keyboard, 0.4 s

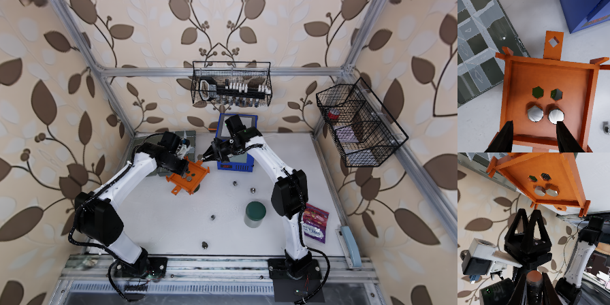R -109 645 488, -88 45 -14, 33 36 -87, 15. L -221 724 493, 14 92 36, 92 2 -40, 44. Camera 895, -1 78 63, 100 2 0

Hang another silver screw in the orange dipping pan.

R> d1 f1 w1 x15 L> d22 r61 s11 i8 e12
